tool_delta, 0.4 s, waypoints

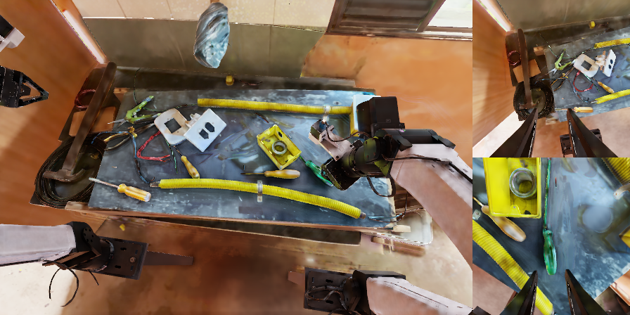R 199 571 214, -17 96 23, 80 -1 60, 42. L -443 377 324, 15 89 42, 95 -1 -31, 45. Camera 638, -6 91 40, 100 6 0

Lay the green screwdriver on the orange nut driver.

R498498494502502496501 L500500500500500500501
